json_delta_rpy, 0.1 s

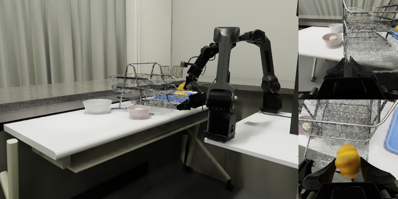R 357 -19 136, 45 20 -87, 36 -93 -3, 59. L 281 147 59, 91 18 -38, 20 -98 1, 16. Camera -384 1097 301, 66 -73 -18, -74 -68 0

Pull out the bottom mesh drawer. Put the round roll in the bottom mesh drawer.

{"right": {"position": {"x": -3.3, "y": 20.3, "z": -3.8}, "rotation": {"roll": 0.2, "pitch": -0.7, "yaw": -0.6}, "grip": 0.19}, "left": {"position": {"x": 0.4, "y": -0.1, "z": 0.1}, "grip": 0.12}}
